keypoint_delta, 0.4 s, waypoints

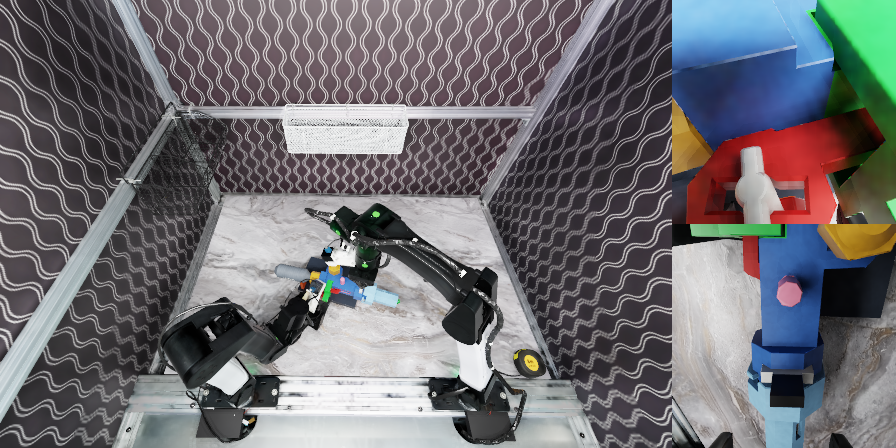R 73 693 358, 0 100 1, 29 -1 96, 45. L -53 848 361, 46 49 74, 85 0 -53, 51. Camera 890, 0 79 62, 100 0 0

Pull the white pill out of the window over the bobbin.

R500500500501499503498499494 L495496492506498496499499501
